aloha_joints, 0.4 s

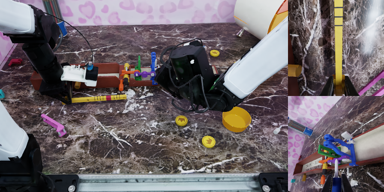R joints 54 101 36 40 26 63, 308 5 90, 82 41 -39, 0 -69 -72, 12. L joints -1 90 53 -51 10 85, 256 273 45, 1 -16 -99, -100 -8 0, 18. Camera -219 45 540, 70 1 -72, 0 -100 -2
[-0.018, 1.573, 0.916, -0.882, 0.168, 1.487, 0.19, 0.947, 1.760, 0.625, 0.694, 0.453, 1.105, 0.13]

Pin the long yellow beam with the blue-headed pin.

[-0.093, 1.613, 1.215, -1.128, 0.166, 1.423, 0.13, 0.926, 1.809, 0.670, 0.762, 0.407, 1.168, 0.07]
